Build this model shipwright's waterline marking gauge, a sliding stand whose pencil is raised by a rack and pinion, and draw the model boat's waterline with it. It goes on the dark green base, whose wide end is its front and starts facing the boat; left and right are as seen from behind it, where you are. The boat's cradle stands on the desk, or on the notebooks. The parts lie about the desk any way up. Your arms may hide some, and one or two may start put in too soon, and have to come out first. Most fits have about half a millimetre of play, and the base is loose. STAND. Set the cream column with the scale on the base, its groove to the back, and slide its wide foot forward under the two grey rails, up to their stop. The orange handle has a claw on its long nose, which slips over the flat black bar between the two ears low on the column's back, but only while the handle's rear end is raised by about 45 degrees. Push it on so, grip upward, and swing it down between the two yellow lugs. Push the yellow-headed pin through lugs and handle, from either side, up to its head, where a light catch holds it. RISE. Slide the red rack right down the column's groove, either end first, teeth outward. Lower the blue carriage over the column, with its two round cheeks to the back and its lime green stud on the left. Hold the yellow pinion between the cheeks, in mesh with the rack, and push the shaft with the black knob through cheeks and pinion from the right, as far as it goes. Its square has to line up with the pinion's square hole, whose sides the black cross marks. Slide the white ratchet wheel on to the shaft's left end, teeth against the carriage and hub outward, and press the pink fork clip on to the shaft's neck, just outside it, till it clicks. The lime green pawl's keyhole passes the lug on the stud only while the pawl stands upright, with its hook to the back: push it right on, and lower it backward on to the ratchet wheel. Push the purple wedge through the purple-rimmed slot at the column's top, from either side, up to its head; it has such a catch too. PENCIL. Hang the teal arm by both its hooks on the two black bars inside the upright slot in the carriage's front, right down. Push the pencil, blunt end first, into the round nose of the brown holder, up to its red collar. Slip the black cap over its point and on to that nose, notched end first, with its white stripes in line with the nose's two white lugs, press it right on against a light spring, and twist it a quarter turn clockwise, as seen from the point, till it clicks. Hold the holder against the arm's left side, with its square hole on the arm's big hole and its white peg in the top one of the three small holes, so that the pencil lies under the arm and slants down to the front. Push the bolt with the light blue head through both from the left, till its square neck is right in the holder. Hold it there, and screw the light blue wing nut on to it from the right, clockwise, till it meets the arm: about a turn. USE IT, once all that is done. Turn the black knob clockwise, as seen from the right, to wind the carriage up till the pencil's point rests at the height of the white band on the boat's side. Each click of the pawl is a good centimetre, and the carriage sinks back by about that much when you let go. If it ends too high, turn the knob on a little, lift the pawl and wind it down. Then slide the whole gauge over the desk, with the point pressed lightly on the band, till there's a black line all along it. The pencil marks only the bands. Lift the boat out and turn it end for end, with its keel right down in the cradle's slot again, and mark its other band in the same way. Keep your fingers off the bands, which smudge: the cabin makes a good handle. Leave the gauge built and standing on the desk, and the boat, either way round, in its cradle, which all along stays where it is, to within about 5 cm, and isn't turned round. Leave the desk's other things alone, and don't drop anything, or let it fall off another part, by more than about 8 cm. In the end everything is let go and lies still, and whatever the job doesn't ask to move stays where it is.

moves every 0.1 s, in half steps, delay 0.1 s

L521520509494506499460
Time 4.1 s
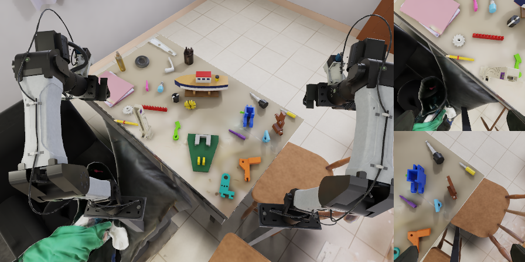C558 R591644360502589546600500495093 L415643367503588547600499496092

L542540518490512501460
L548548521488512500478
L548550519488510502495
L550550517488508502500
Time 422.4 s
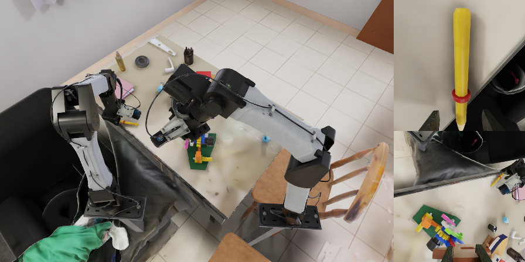C558 R482643333456588517442458570024 L409716390495600502481501402043

L500504500
hold
L500502500498500500460
L500502500500500500460
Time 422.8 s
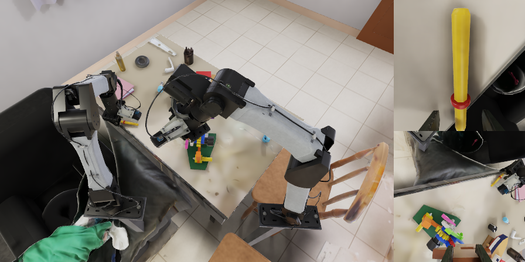C558 R482643333456588517442458570024 L409716390496600501481501402019

L500500500500500500481
L500500500500500500492
L500500500500500500492
L500500500500500500492
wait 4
L502472502
L503444505504500499492
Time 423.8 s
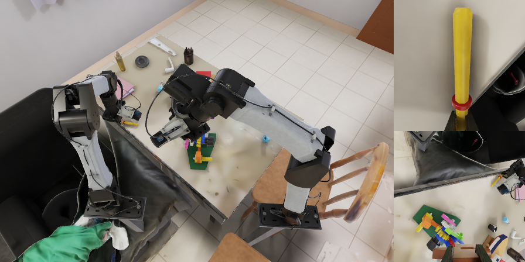C558 R482643333456588517442458570024 L409716390496600501481500402009

L513434526517500496492
L521424555535502495492
L533424569548502488492
L546430577555504485492
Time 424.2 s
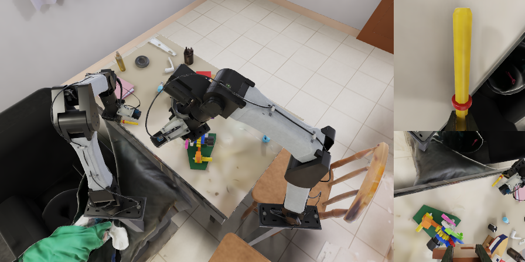C558 R482643333456588517442458570024 L410711394497600509481508402009

L556440564551506481492
L562450551545508478492
L564444545544510476492
L565436543546512476492
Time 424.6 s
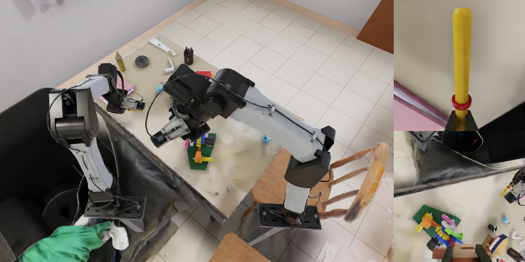C558 R482643333456588517442458570024 L417707405504593535480536409009

L565426539548514476492
L566422535548514476492
L569418528546516476492
L570416522544518476492
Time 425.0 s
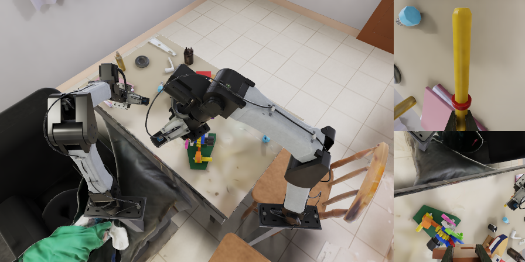C558 R482643333456588517442458570024 L425699413515580558479560423009

L569412514544520476492
L567408509544522476492
L568404501543524478492
L570402493543526478492
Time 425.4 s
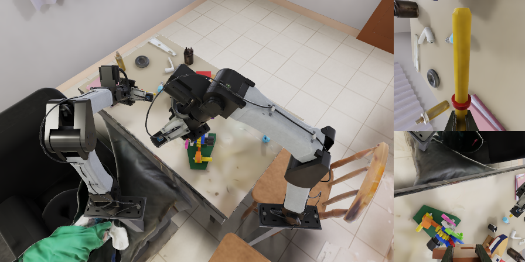C558 R482643333456588517442458570024 L433689417528562574480579442009

L569402483543526480492
L568400477543528480492
L567402469543528482492
L566402463543530482492
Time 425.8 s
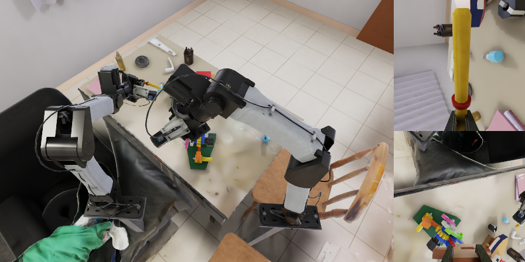C558 R482643333456588517442458570024 L442676416541539583482592466009

L565404452541530483492
L562406448540530485492
L561406440540532487492
L558410433540532487492
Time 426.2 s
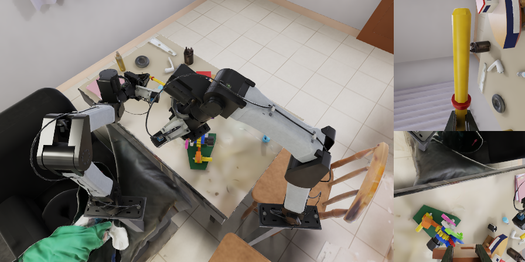C558 R482643332455588517442458570024 L450663411554515583485599491009

L555414423540532489492
L552418416538532491492
L551422410537532493492
L547424408539532493492
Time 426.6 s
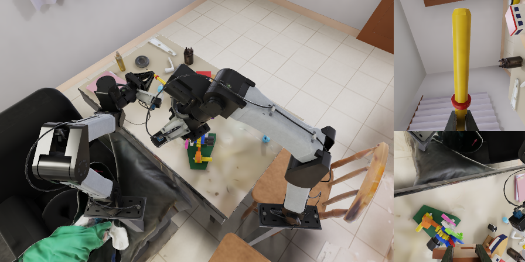C558 R482643332455588517442458570024 L458651400566494575490598516009

L543436405537532495492
L537446406535530497492
L531458423527524498492
L528466431520520499492
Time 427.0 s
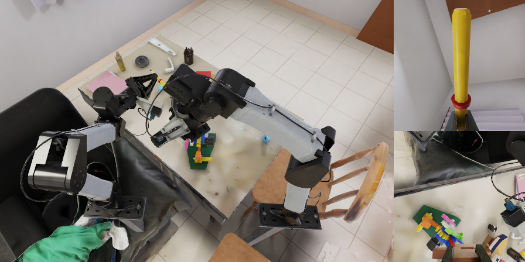C558 R482643332455588517442458570024 L463643387576479562496593537009

L525474437518516499492
L521472438518514499492
L517476450514512498492
L516482458510508499492
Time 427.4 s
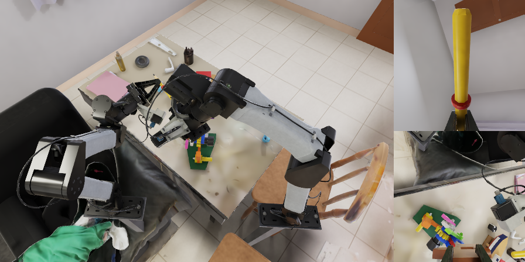C558 R482643332455588517442458570024 L467641380580474555499589545009

L515486464508506499492
L513488467508504499492
L510490473508502499492
L508488475508500499492
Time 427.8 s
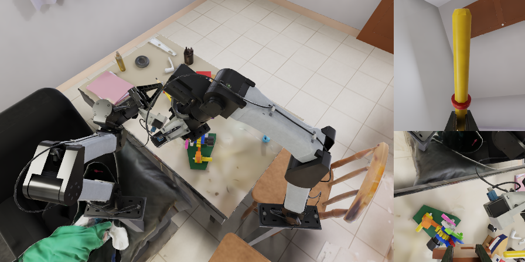C558 R482643332455588517442458570024 L469642376581474552500589545009

L508484475510500499492
L507484477510498497492
L502484484510496497492
L499484492508496499492
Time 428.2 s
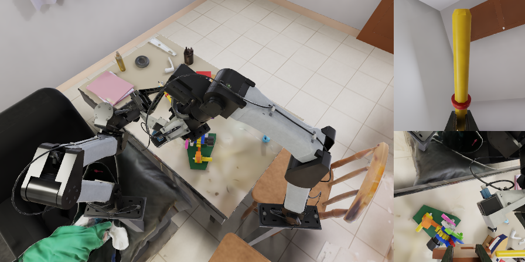C558 R482643332455588517442458570024 L471642373583473550501589546009

L495480495508496499492
L497480494508496499492
L497480494508496499492
L497480494508496499492
L496486497506496499492
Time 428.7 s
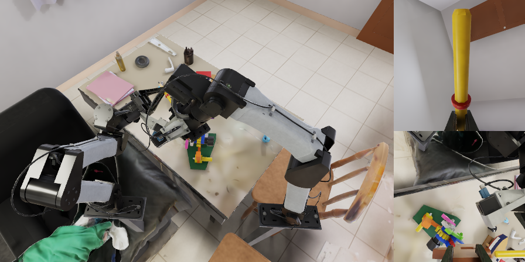C558 R482643332455588517442458570024 L470641372582472550501588548009

L498492500
hold
hold
hold
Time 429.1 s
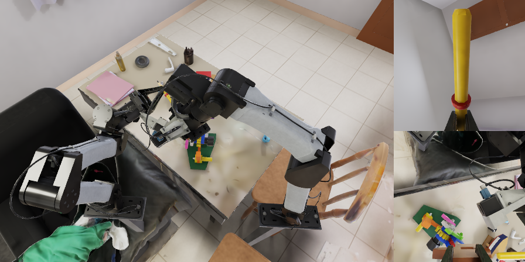C558 R482643332455588517442458570024 L470640372581471550501587549009

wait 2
L503504496
L503506492
L504510488
L504514486498498500492
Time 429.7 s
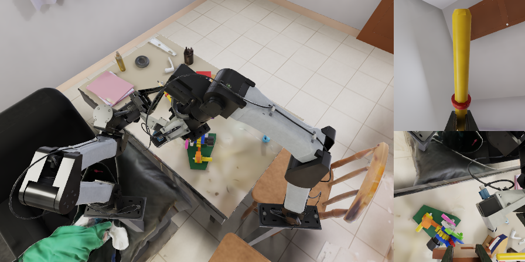C558 R482643332455588517442458570024 L471640371581471550501587549009

L503512492
L501508496
L498508502
L498508500
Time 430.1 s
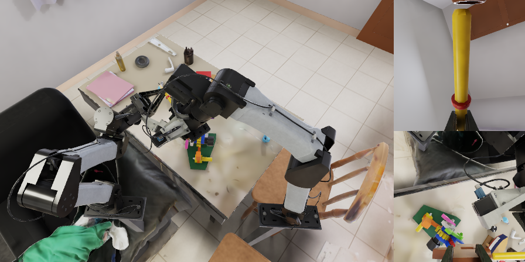C558 R482643332455588517442458570024 L471640370581470551501587549009

L498508500
L498508500
L498506500
hold
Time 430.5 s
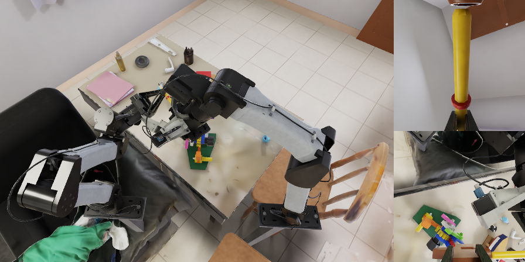C558 R482643332455588517442458570024 L471641370581471551501587549009

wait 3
L500500498
L503500496
L505502497
L505502497
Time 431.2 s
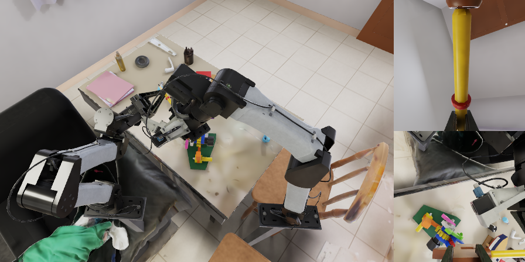C558 R482643332455588517442458570024 L471641370581471551500587549009

L507504495
L507502493
L507504493
L507502491
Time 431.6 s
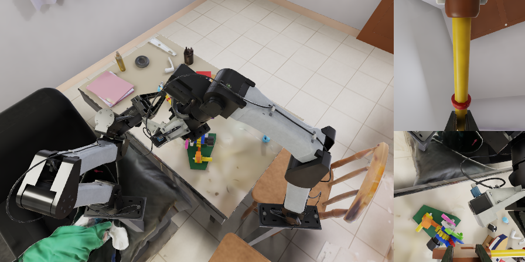C558 R482643332455588517442458570024 L472642369581471551500587548009

L507502495
L505500497
hold
hold
